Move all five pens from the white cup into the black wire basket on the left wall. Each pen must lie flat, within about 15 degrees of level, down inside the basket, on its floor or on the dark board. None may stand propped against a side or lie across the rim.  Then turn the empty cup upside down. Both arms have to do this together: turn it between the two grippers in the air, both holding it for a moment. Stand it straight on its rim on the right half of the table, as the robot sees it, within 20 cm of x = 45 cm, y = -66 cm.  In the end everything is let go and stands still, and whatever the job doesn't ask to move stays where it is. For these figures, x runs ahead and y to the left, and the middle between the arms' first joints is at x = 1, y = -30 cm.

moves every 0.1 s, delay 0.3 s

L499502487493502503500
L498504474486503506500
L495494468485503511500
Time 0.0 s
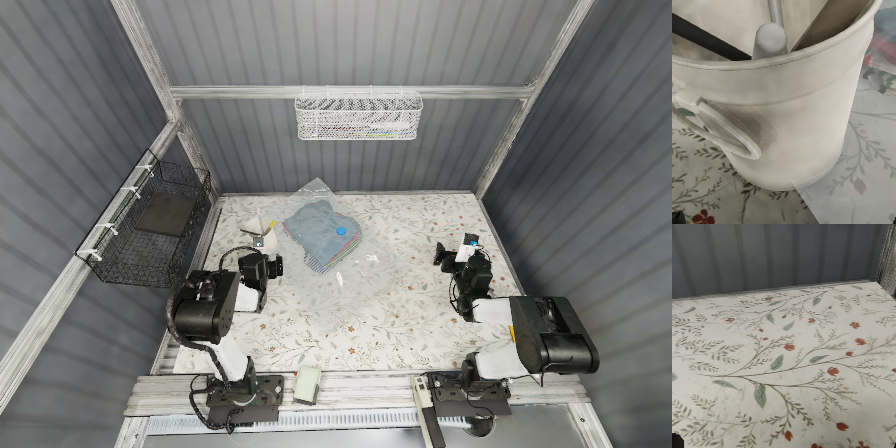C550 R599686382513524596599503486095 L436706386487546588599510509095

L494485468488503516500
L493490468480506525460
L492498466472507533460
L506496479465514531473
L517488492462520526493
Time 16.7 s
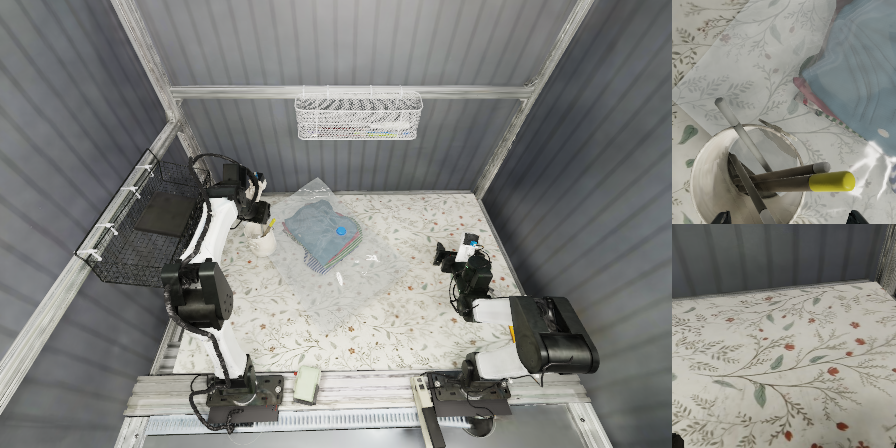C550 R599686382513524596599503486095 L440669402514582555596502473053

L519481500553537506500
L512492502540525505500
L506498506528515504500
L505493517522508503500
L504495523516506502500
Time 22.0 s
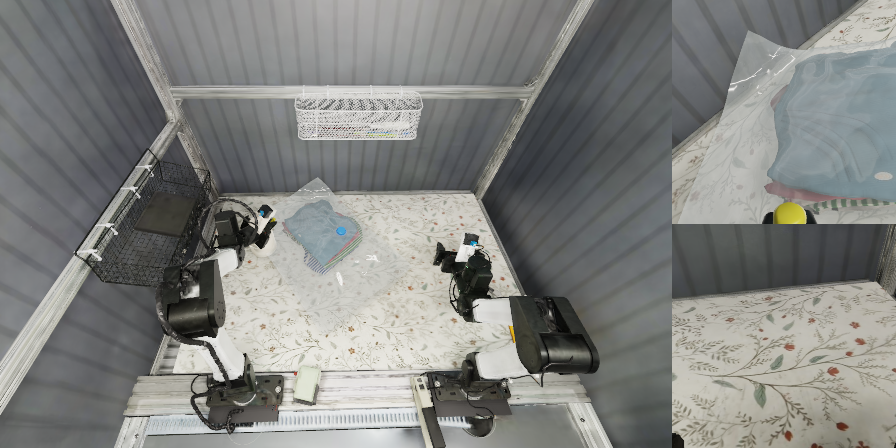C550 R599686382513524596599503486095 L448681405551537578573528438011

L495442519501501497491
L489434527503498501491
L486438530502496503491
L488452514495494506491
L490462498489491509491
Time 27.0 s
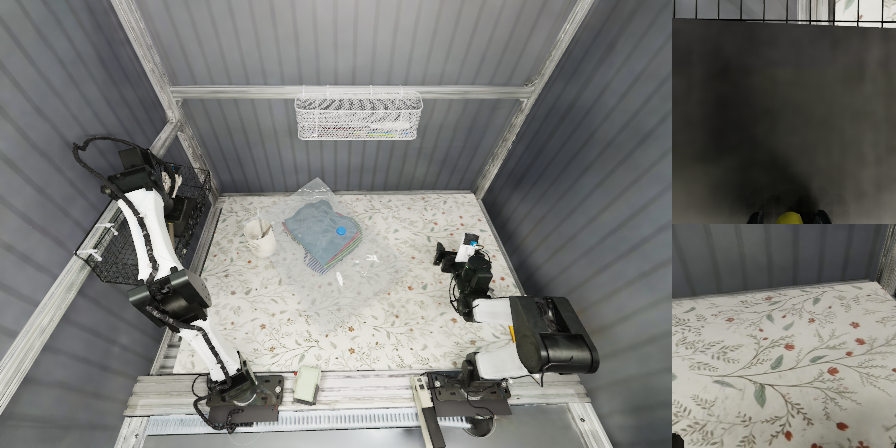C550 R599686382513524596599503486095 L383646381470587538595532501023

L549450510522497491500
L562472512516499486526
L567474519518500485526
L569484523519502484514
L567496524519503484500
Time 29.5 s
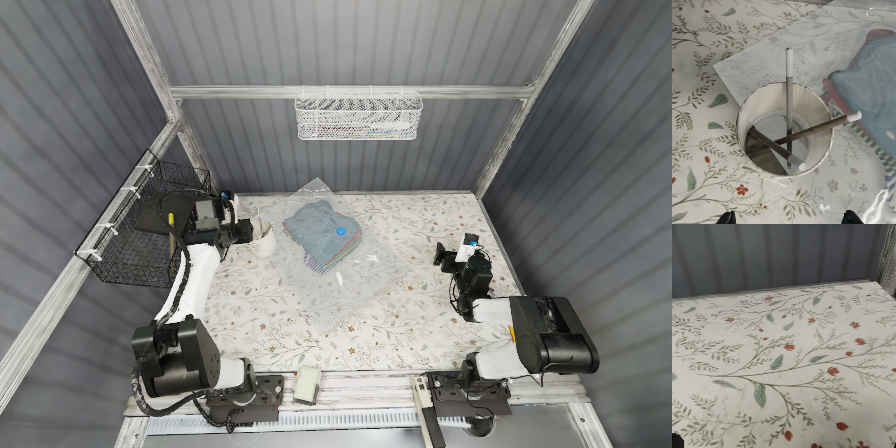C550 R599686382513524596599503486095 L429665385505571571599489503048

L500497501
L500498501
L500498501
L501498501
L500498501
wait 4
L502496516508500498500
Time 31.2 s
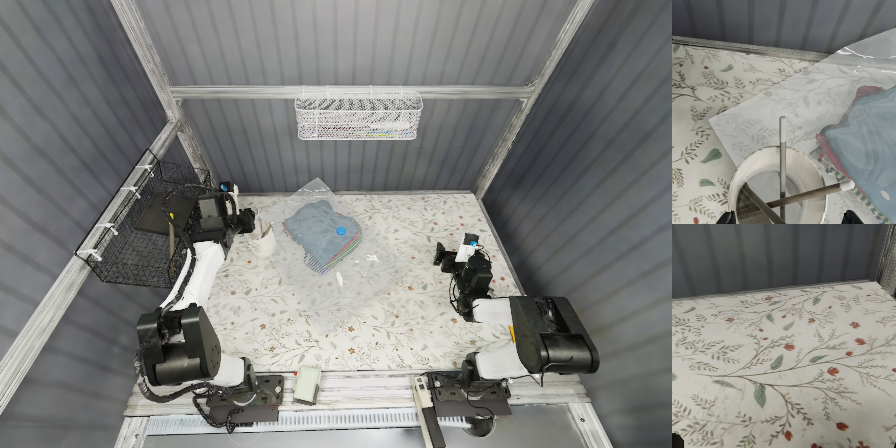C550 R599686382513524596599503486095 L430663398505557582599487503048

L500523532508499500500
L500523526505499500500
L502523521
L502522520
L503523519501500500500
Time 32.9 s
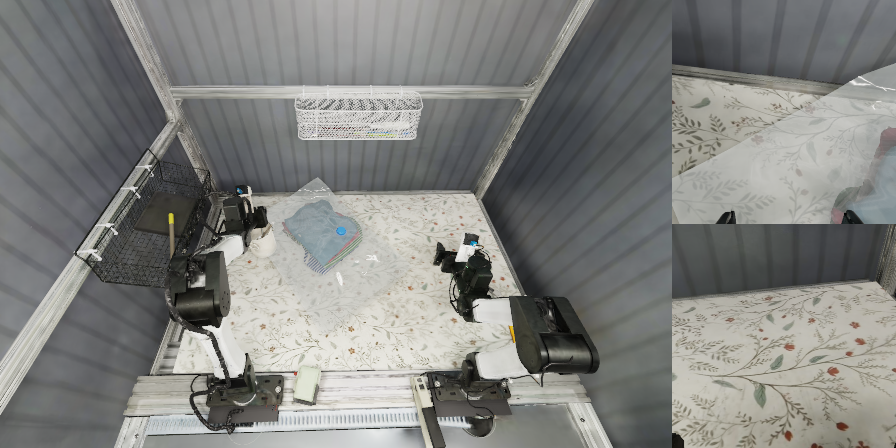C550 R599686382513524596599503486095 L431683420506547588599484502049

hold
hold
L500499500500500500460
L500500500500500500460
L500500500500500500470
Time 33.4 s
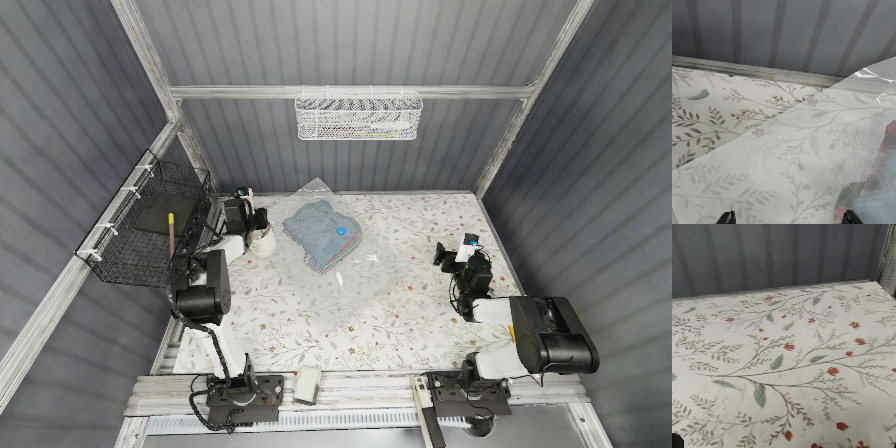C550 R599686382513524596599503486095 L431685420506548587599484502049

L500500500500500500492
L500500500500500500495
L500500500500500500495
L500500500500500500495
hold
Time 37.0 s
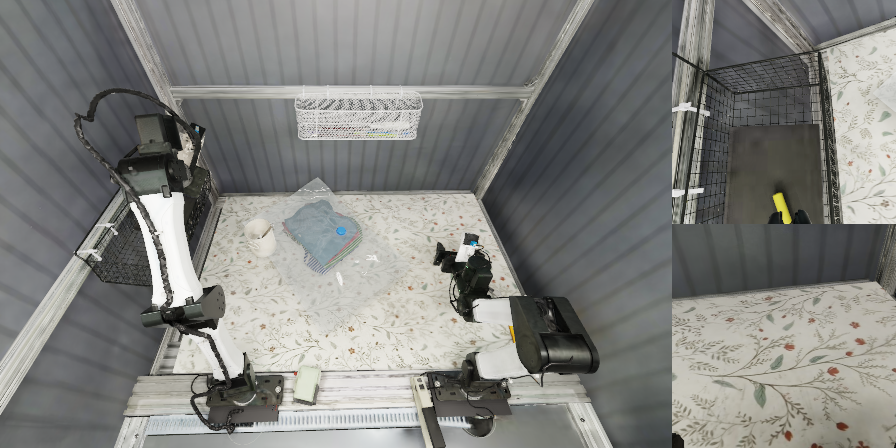C550 R599686382513524596599503486095 L404612382462566565586551498006

L469528502497496493495
L465518500501494499495
L473529496497493499495
L483535492494493498495
L492532492493495498495
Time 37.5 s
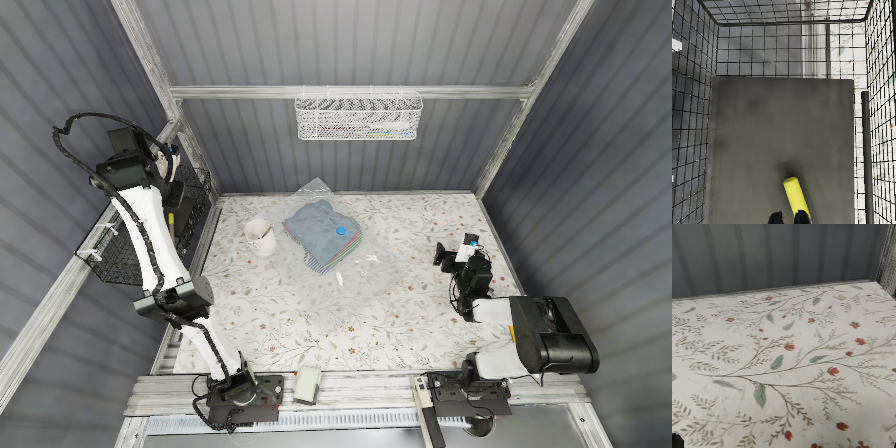C550 R599686382513524596599503486095 L388629382468579551593537501006

L495532494491496497495
L498525494493498496495
L501519494494499495495
L502517494495499495495
L502515494495499495495
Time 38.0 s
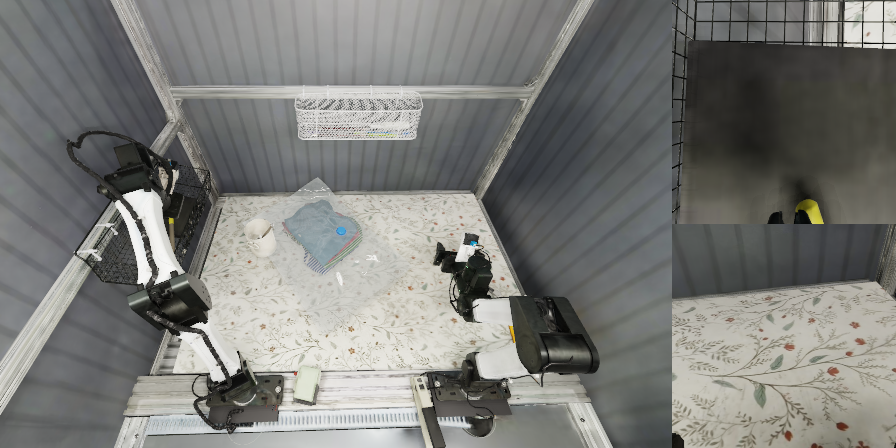C550 R599686382513524596599503486095 L382641382466583544593537502006

L502515494495499495518
L502515494495499495518
L502515493495499495515
L502512493496498496500
L501507493497498497500
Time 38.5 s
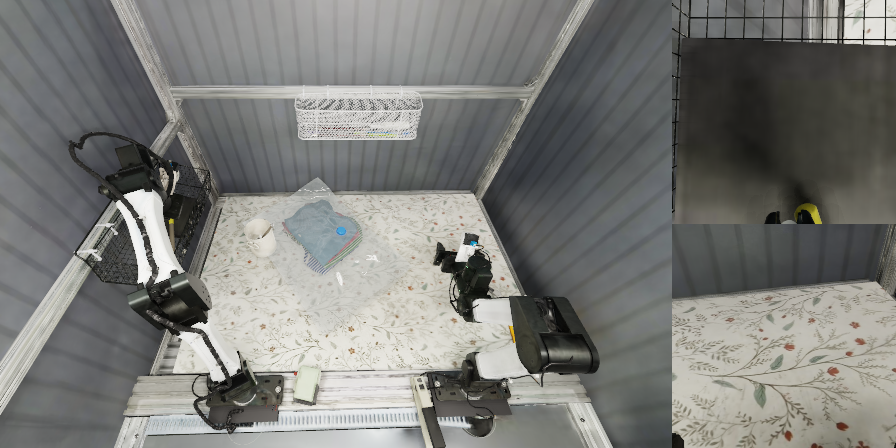C550 R599686382513524596599503486095 L382642383466584543593537502015

L500506493497498498500
L500506493497498499500
L501505494497499499500
L500505495497499499500
L500505495497499499500
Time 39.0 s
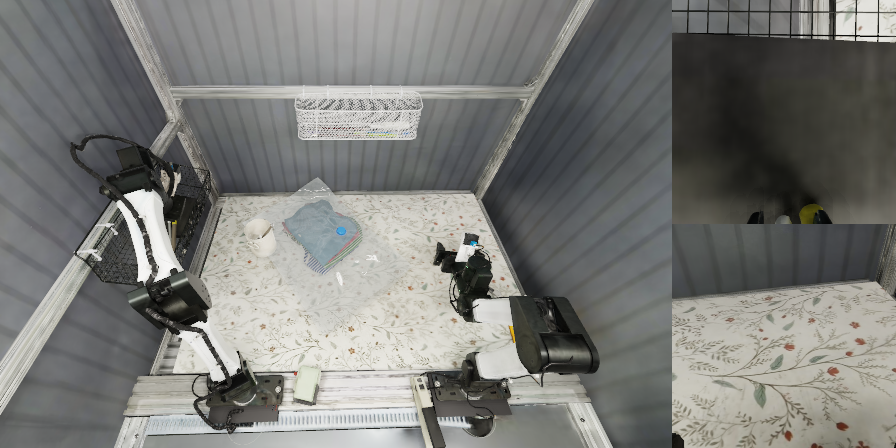C550 R599686382513524596599503486095 L383644383469585542594533501023

L500504495497500500500
L500504495497500500500
L501504495497500500500
L500504495497500500500
L500504495497500500500
L500504496
L500504496
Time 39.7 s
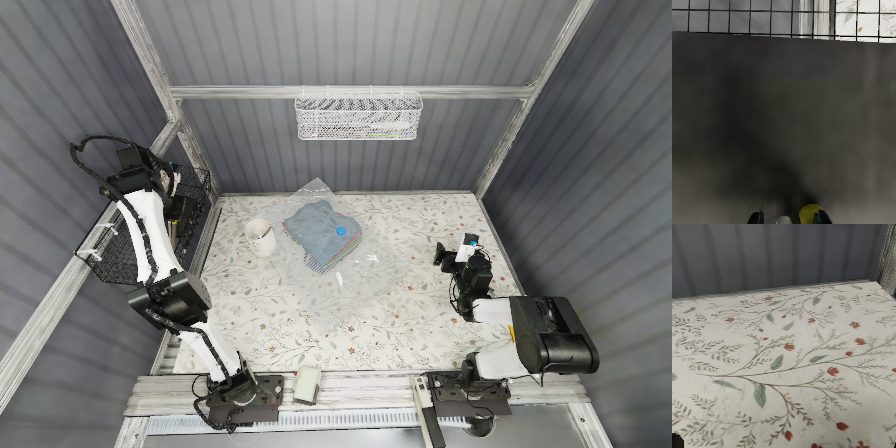C550 R599686382513524596599503486095 L383644383469585542594533502023

L500504496
L500504496
L500504496
L500504496
L500504496
L500504496
L500504497
L500504497
L500504497
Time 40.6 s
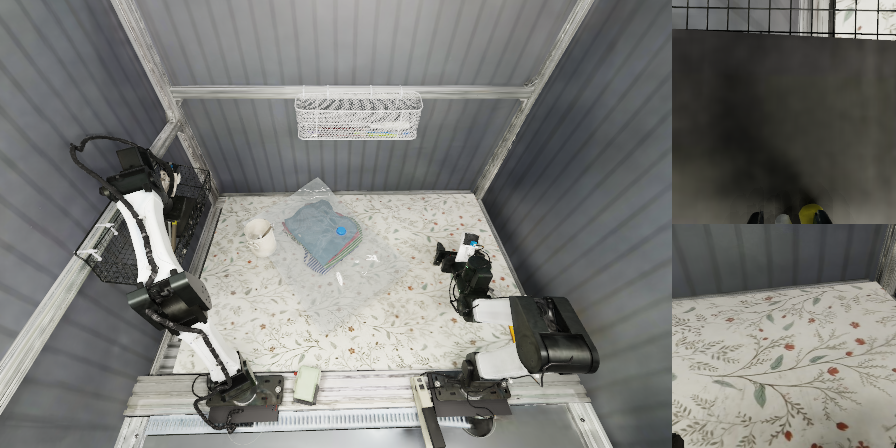C550 R599686382513524596599503486095 L383644382469585542594533502023

L500503497
L509505487493498496500
L519506478488497491500
L523481487499492490500
L523456504514488492500
L529444510523482494500
L538438509528478495500
L556458513524477488527
L568472516521476482527
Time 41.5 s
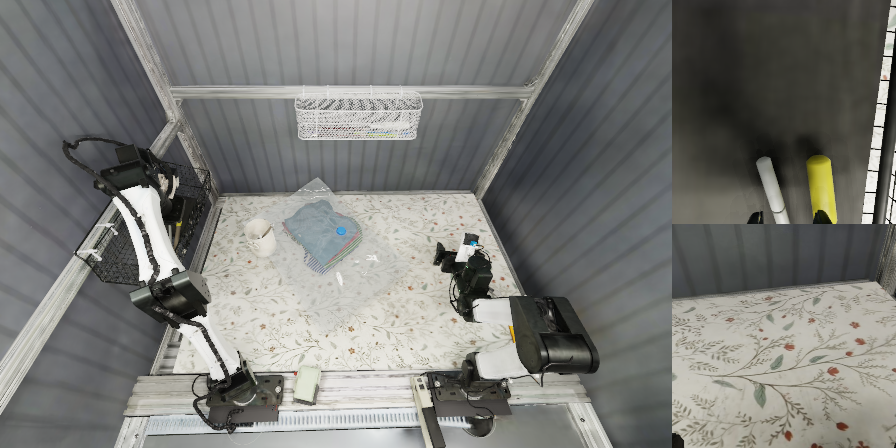C550 R599686382513524596599503486095 L387642376473590533596525509023

L579485530520478475515
L590497543520482468500
L582511544516481466500
L571523544512479465500
L559530544510479468500
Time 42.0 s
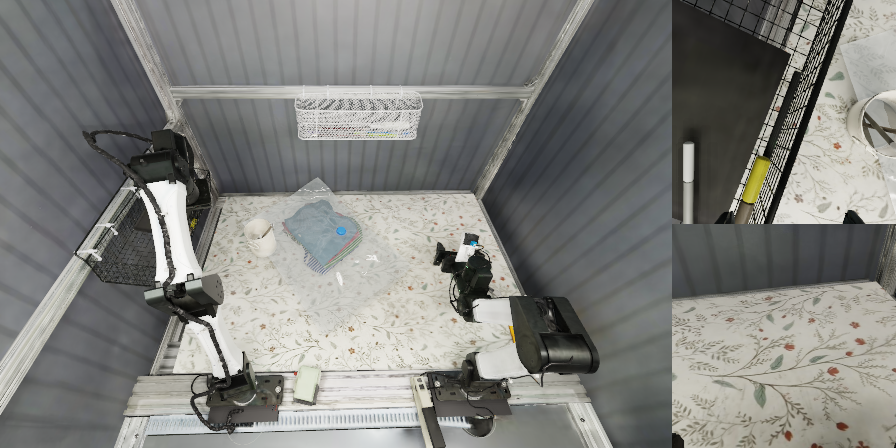C550 R599686382513524596599503486095 L408635383476588542593507537050

L554530547511480470500
L542527543512483475500
L533521539513486480500
L521508532513491487500
L513495527513496493500
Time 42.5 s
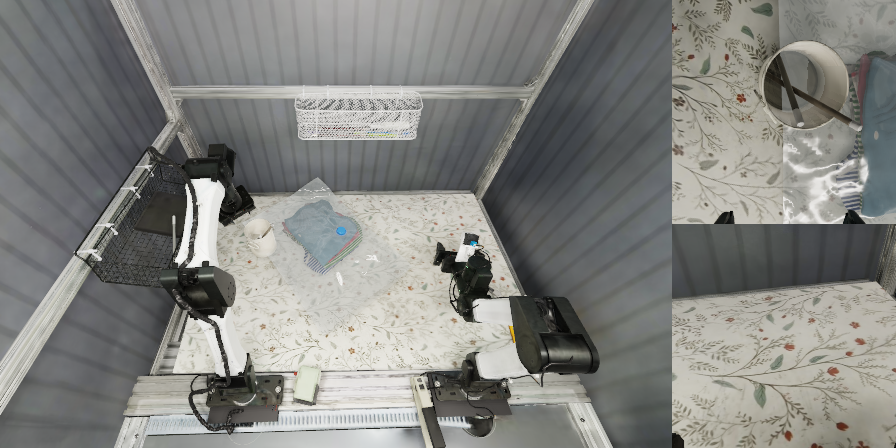C550 R599686382513524596599503486095 L431656387498596528578484560050

L511481527516499496500
L510479527516501497500
L510478527516501497500
L510477527516501497500
L510477527516501497500
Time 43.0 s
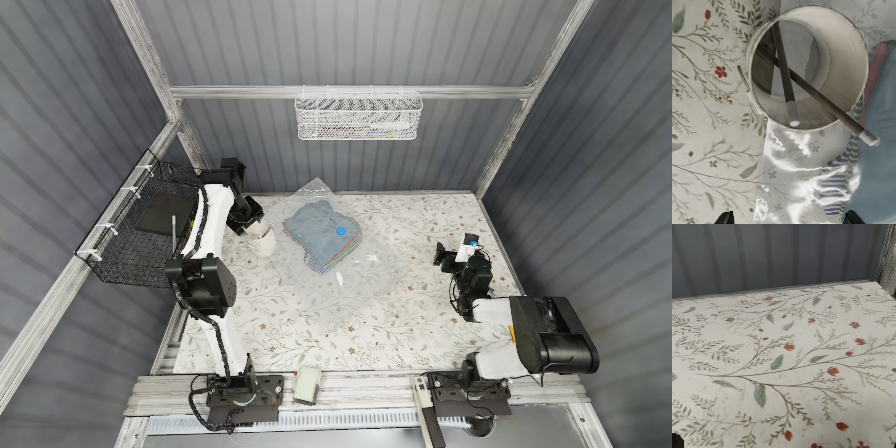C550 R599686382513524596599503486095 L435668388504598522569482570050

L510477527516502497500
L510477525516502498500
L508480522514502499500
L505484516511501499500
L501486510508500500500
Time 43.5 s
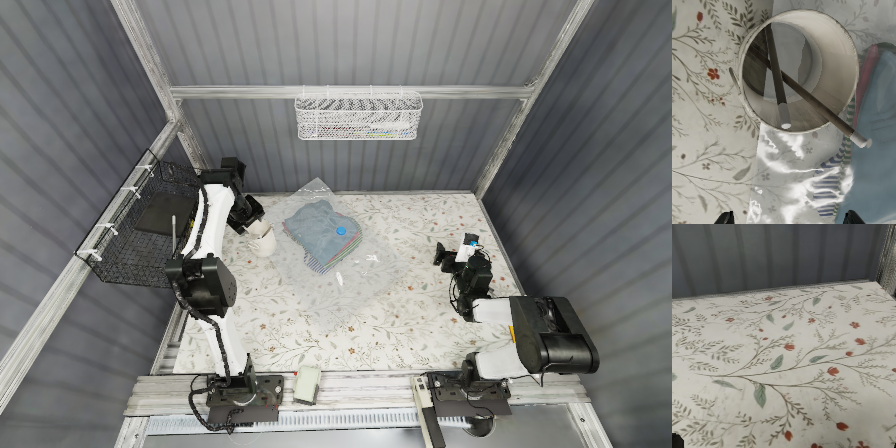C550 R599686382513524596599503486095 L436667390505597525569478570050

L499489506505500500500
L499493502
hold
L499503498
L499503498
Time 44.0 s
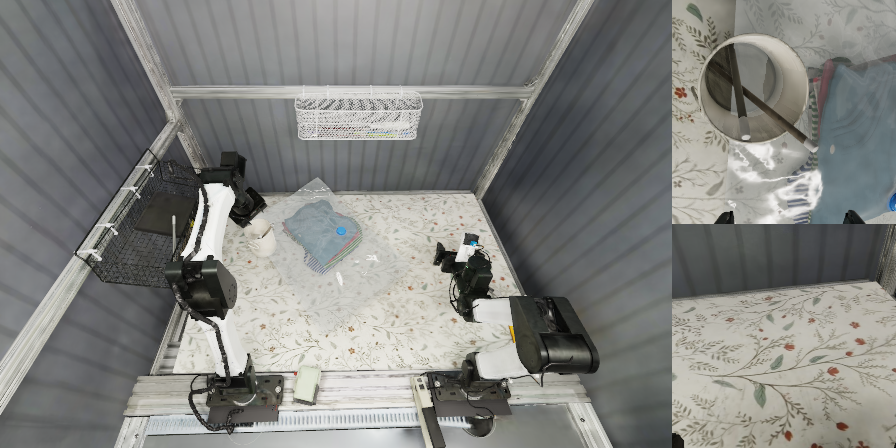C550 R599686382513524596599503486095 L438662395507593535569470566050

L499503498
L499503498
L499503498
L499503498
L499503498
L500503498
L500503498
L506509492491487489500
L513514487484475477500
L516518494480465470500
L516524503477460467500
L515527510475458467500
L515526511473458466500
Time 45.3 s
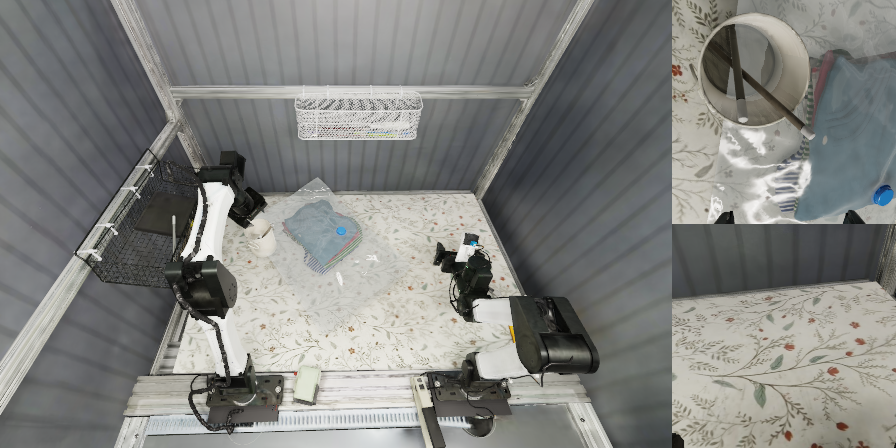C550 R599686382513524596599503486095 L440662393513594531558467575050

L513522518478461468500
L510519526482463470500
L508525522487475480500
L507531518490486489500
L507535510492494495500
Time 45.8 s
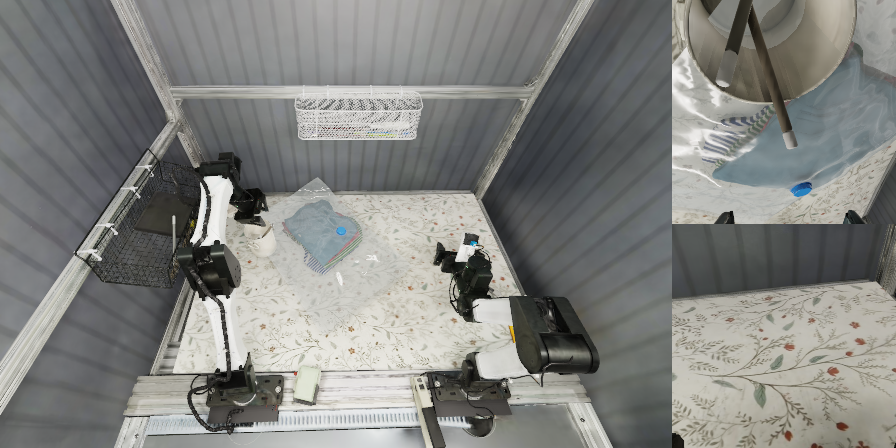C550 R599686382513524596599503486095 L443670399536591521504476597050

L507538507493497497500
L507541504492499497500
L509539503492500497500
L508529501493500498500
L507522497493500497500
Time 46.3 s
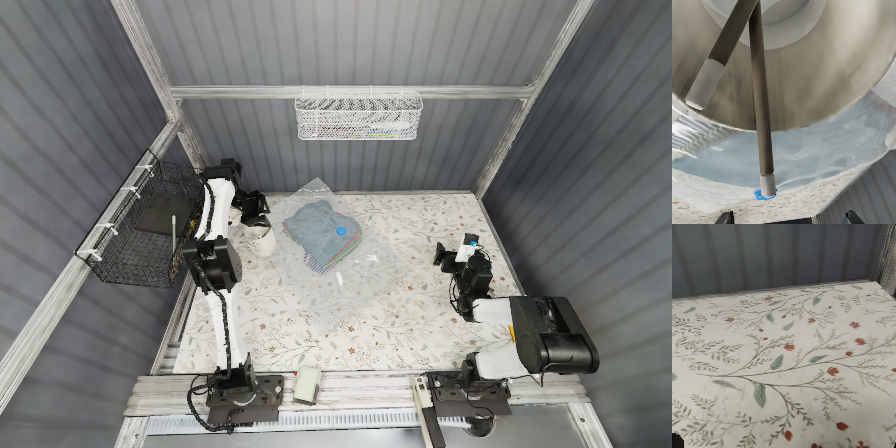C550 R599686382513524596599503486095 L444679404542589518486486598050

L506516496494500498500
L505514497495499498500
L505513498495499498500
L505512498496500498500
L504510500497500498500
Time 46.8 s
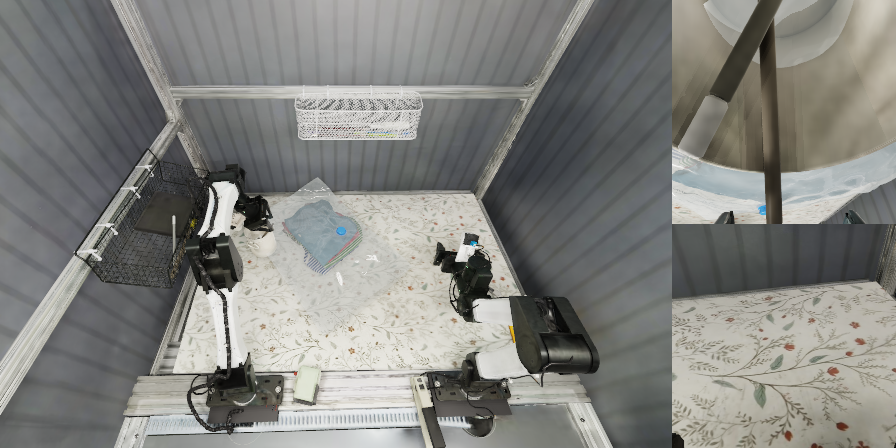C550 R599686382513524596599503486095 L444684403543589515486490599050

L504510500497500498500
L504510499497500499500
L503509499497500499500
L503507499
L501503500
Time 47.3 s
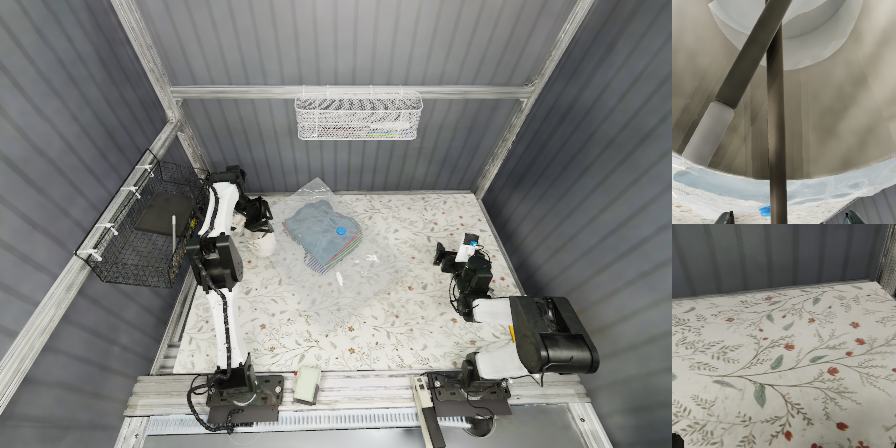C550 R599686382513524596599503486095 L445685403544589514486492599050

hold
hold
L500498500
L500498500
L500498500
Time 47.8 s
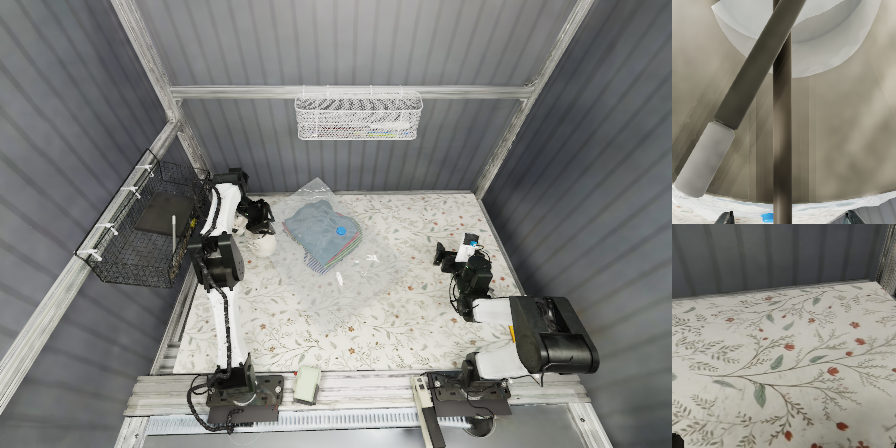C550 R599686382513524596599503486095 L446688403544589511486494599050

L500498500
L500498500
L500498500
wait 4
L500499499500500500460
L500499500500500500460
L500500500500500500468
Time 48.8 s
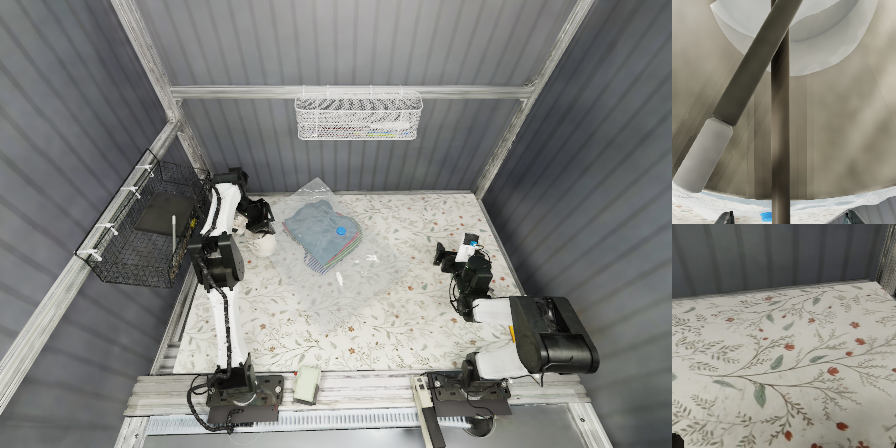C550 R599686382513524596599503486095 L446687403544589512486494599050

L500500500500500500489
L500500500500500500494
L500500500500500500495
L500500500500500500495
hold
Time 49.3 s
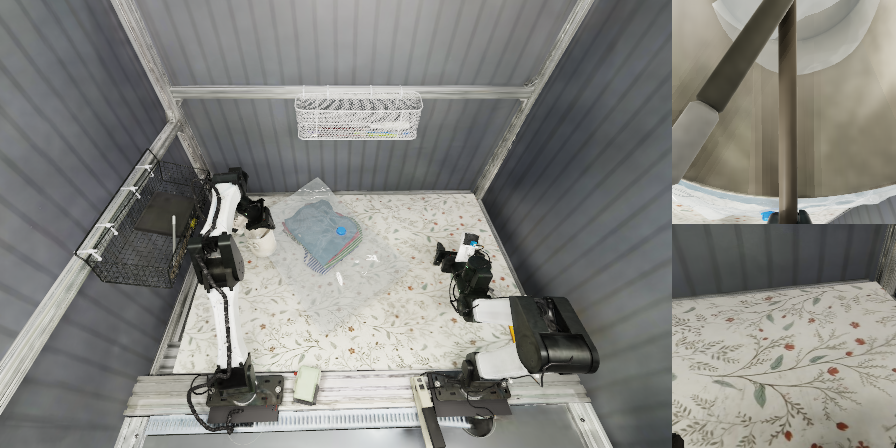C550 R599686382513524596599503486095 L446687403544589512486494599007

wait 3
L502492496499499502495
L505484492499498503495
L509473492501499504495
L511464492504500505495
L511455494507501505495
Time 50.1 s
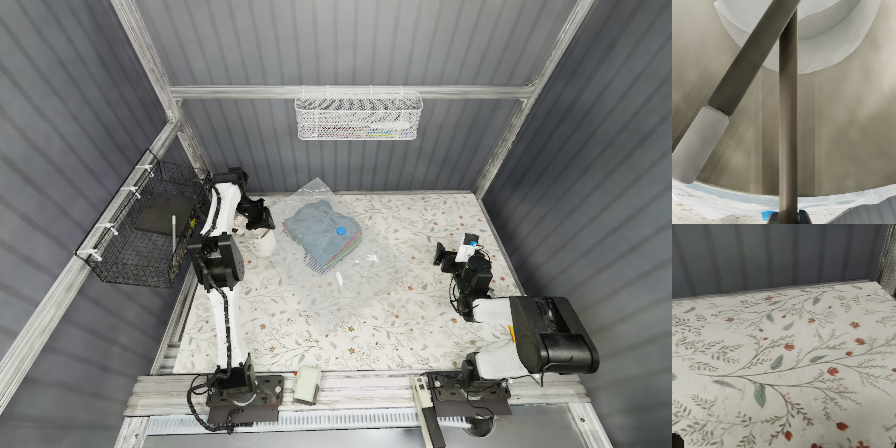C550 R599686382513524596599503486095 L446687403544589511485495599006

L510451493509501505495
L505449494512503508495
L502450495515506511495
L505445490517510513495
L508441485519513514495
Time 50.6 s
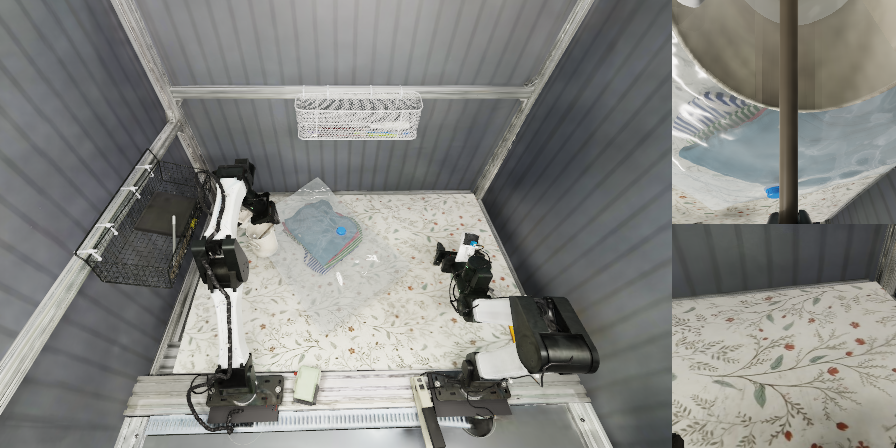C550 R599686382513524596599503486095 L452677402541590514488491599006

L498443489523521514495
L485448496528528515495
L469453504532535518495
L459456508534538523495
L456457506535541526495
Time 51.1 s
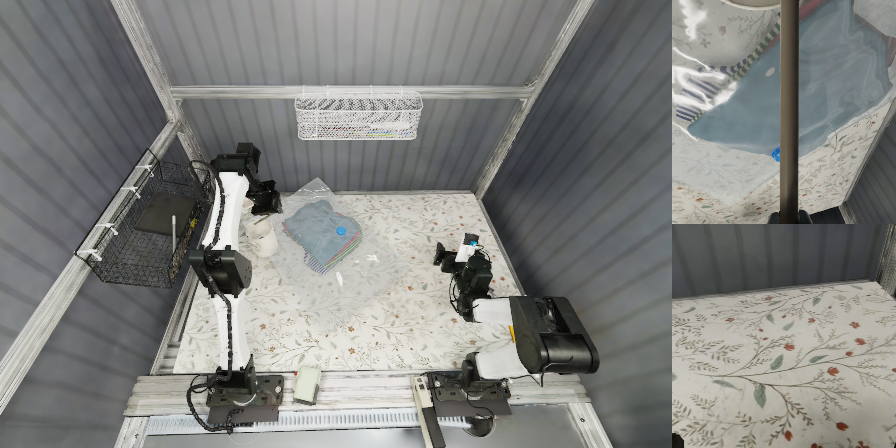C550 R599686382513524596599503486095 L457659399535590526505470595006

L459454502536543528495
L459455490532544532495
L457458480528544535495
L449460473524541539495
L441461467521537542495
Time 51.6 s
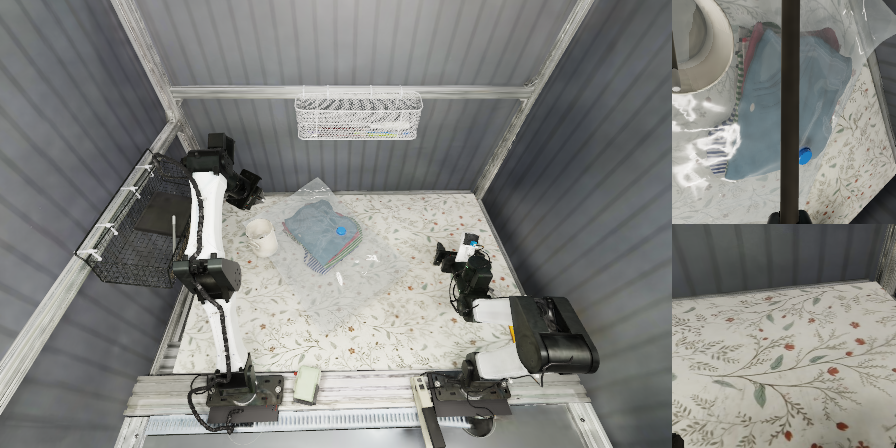C550 R599686382513524596599503486095 L443647399531586541552449568006

L432466462515530541495
L428470457511524540495
L424473458507518542495
L422476456504515543495
L426486454497512541495
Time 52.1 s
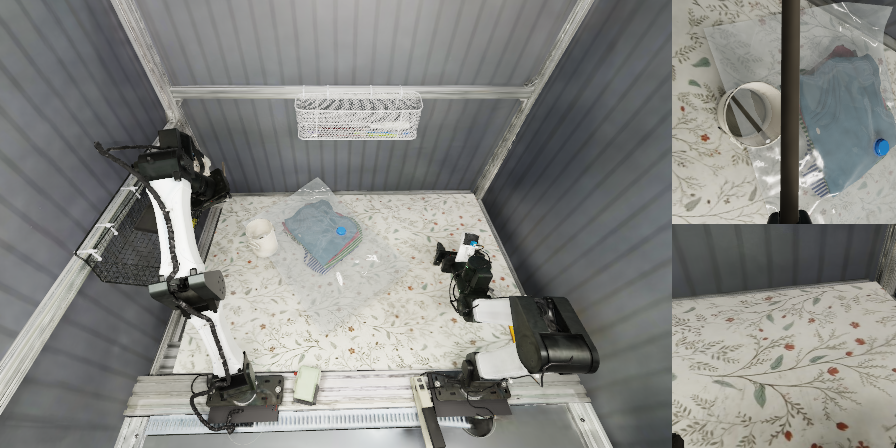C550 R599686382513524596599503486095 L422634389516584552590466527006

L429496452491509539495
L441505457487508534495
L450509463486508531495
L460509474489507526495
L465509481492506523495
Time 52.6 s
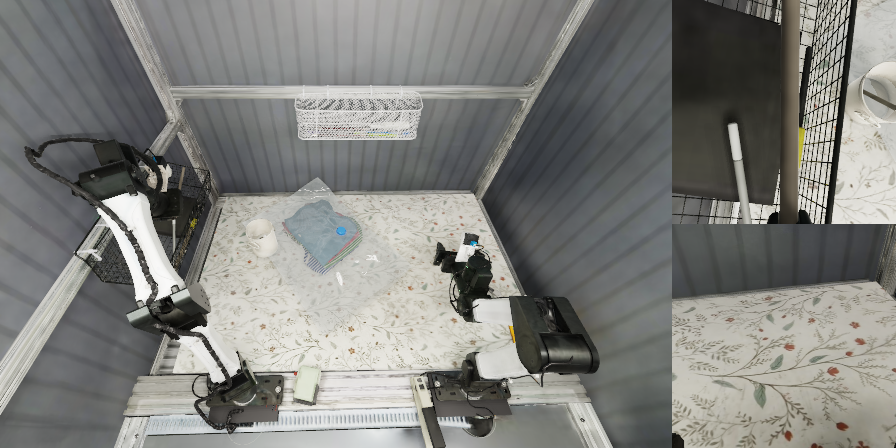C550 R599686382513524596599503486095 L395632370488587548599506514006

L474511489497504516495
L482515493501502510495
L488511496502500506495
L492506498502499504495
L492500499502499504495
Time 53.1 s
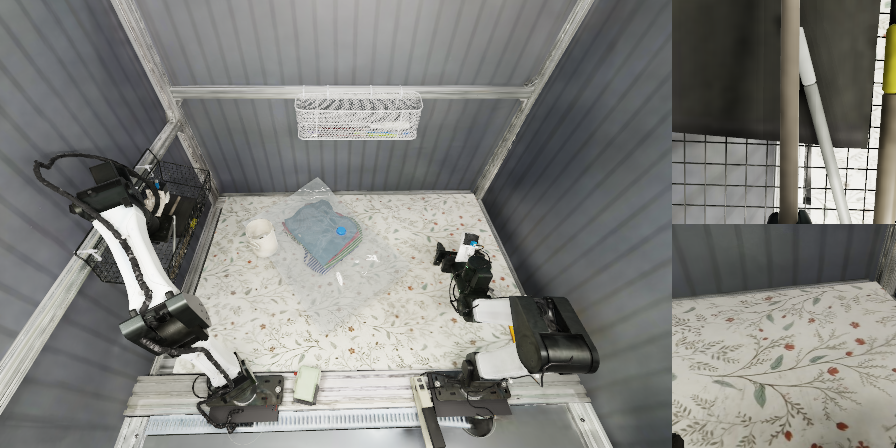C550 R599686382513524596599503486095 L386643359476592532597525503006

L492500499501499504495
L493499497501499504518
L493499497500499504518
L493498497501499504514
L493495498502500504500
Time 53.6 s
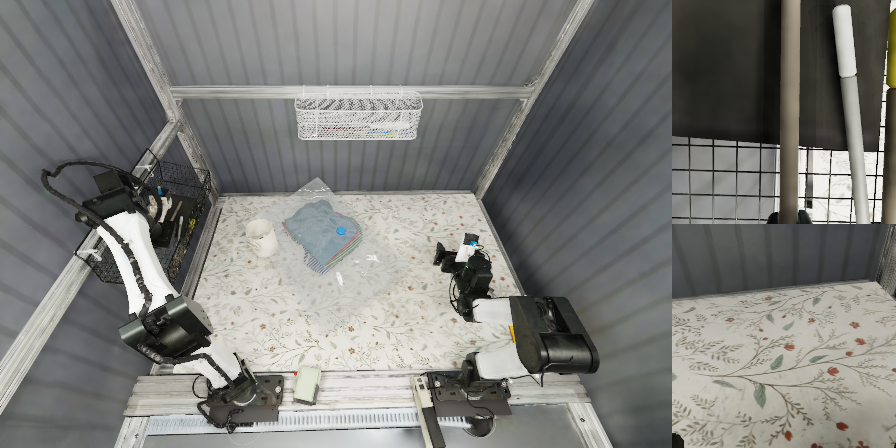C550 R599686382513524596599503486095 L386646359475591533597525502008

L493494499502500504500
L494493500503500503500
L497494501503500503500
L498496502
L500498501
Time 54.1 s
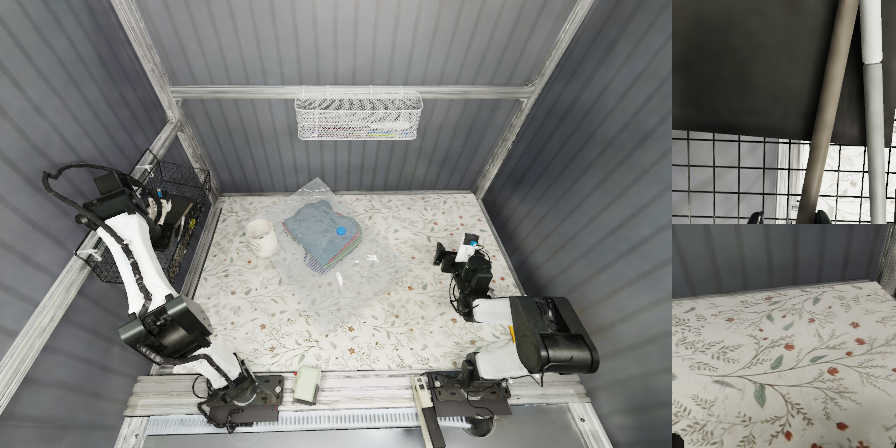C550 R599686382513524596599503486095 L384647358474591531596527502023

L500500502
hold
hold
hold
hold
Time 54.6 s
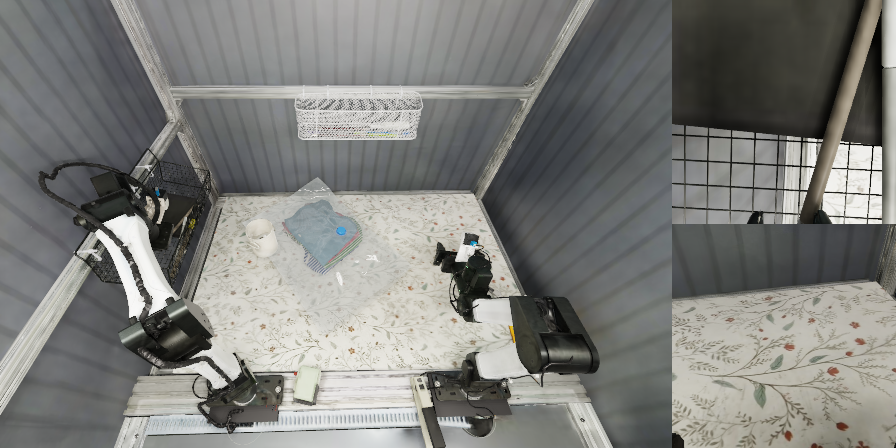C550 R599686382513524596599503486095 L384646358472590534596529503023

L508501492495498496500
L515500484491497493500
L516485490495495494500
L516474500500494495500
L520467517507492497500
L524467528511490497500
L534475541513490496500
L539480551515491495500
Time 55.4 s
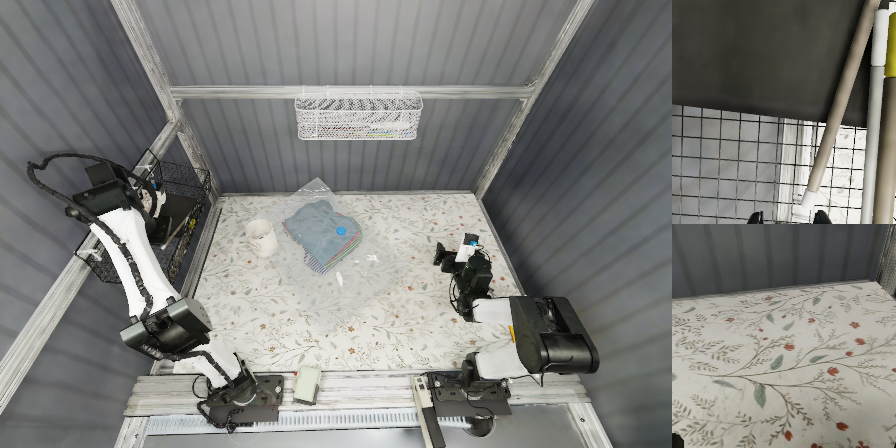C550 R599686382513524596599503486095 L386637358471590534596528507023

L549496554511492492509
L554507553508492490509
L557527549501493485505
L558542546497495481500
L546558539491493481500
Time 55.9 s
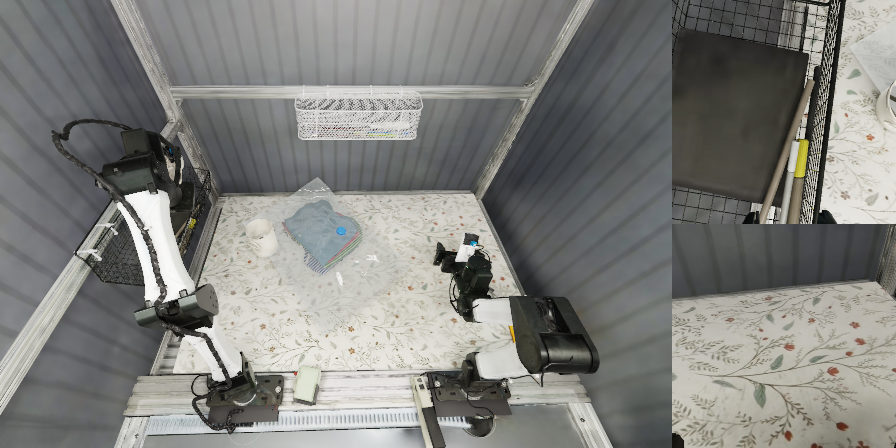C550 R599686382513524596599503486095 L403626377472582550596523515029

L539567535488492482500
L527572530487490484500
L519574526486490485500
L511565518488491488500
L507556514490493490500
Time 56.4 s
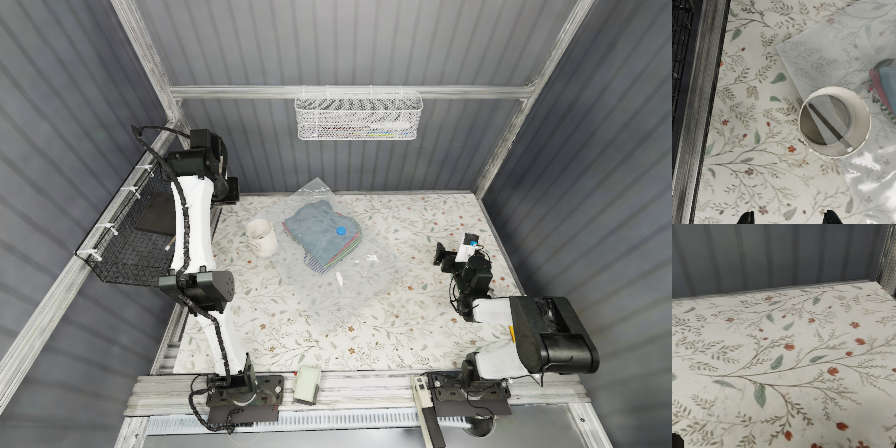C550 R599686382513524596599503486095 L423644392487590542598506518031

L504537505492496495500
L501523500493498498500
L500513498495499499500
L500510497496499499500
L501509497496499499500
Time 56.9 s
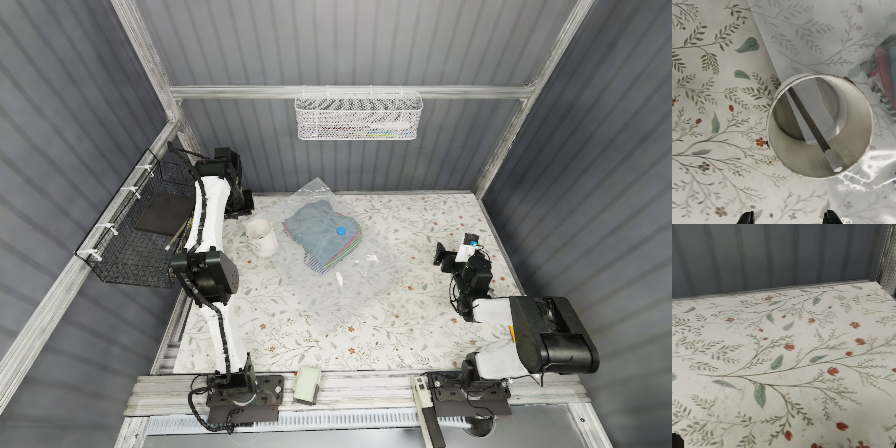C550 R599686382513524596599503486095 L426665397494596527597499525031

L501509497496500499500
L501510497496499499500
L501509497496499499500
L501509497496500499500
L501508497496500499500
L501505497
L501502498
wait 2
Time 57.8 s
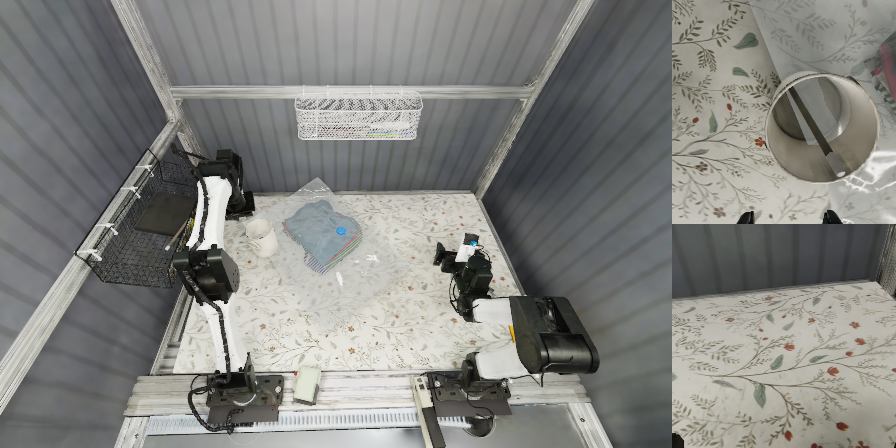C550 R599686382513524596599503486095 L426667397494597524597499525031

L500498500
L500498501
L500498501
L500498501
L500498501
L500498501
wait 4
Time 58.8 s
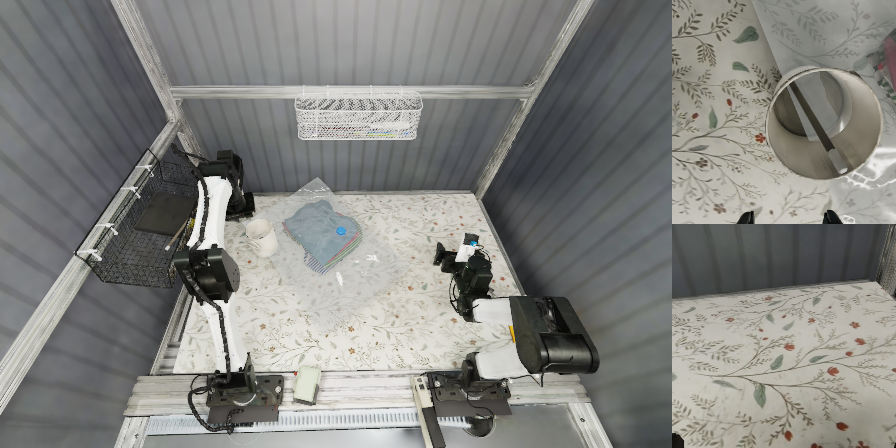C550 R599686382513524596599503486095 L427668397494597523597500525031

hold
L495503513506501501500
L491506526512502501500
L488525525510502502500
L485535521508501502500
L487537513505500502500
L490534510504500501500
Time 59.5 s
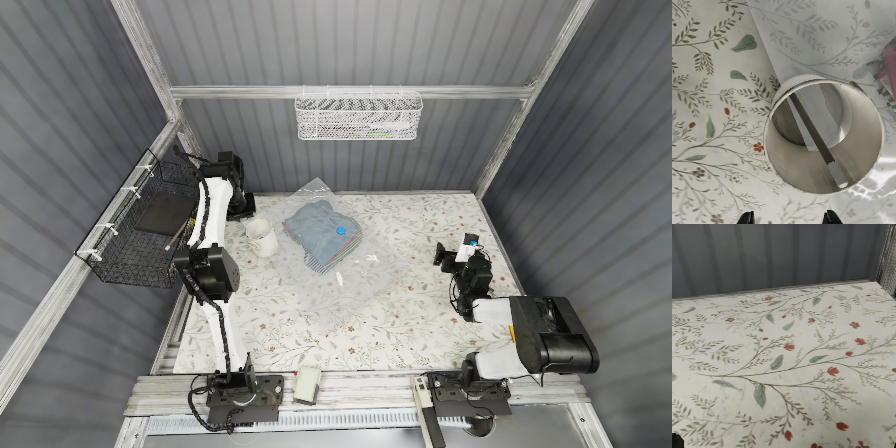C550 R599686382513524596599503486095 L426672399495597525597499525031

L494525511505500501500
L496521512505501501500
L497519510505501501500
L498522507503501501500
L498517502500501501500
